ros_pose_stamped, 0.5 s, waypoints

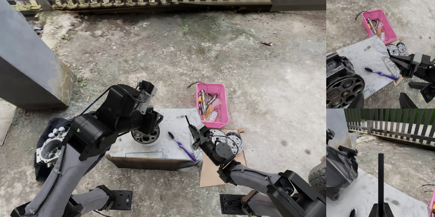R 312 -63 396, 80 59 -11, 60 -80 4, 7. L 276 91 603, 46 -52 -72, -48 -83 30, 47. Camera 50 47 1106, 45 3 -89, 3 -100 -2
right_pose: {position: {x: 0.3115, y: -0.0632, z: 0.3958}, orientation: {x: -0.702, y: -0.248, z: -0.638, w: 0.197}}
right_gripper: {position: 0.0072}
left_pose: {position: {x: 0.2756, y: 0.0911, z: 0.6030}, orientation: {x: 0.907, y: -0.187, z: 0.302, w: 0.226}}
left_gripper: {position: 0.0466}

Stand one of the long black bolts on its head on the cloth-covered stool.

right_pose: {position: {x: 0.2856, y: 0.0165, z: 0.5195}, orientation: {x: -0.582, y: -0.292, z: -0.711, w: 0.266}}
right_gripper: {position: 0.0000}
left_pose: {position: {x: 0.2803, y: 0.0739, z: 0.6089}, orientation: {x: 0.899, y: -0.193, z: 0.307, w: 0.246}}
left_gripper: {position: 0.0454}
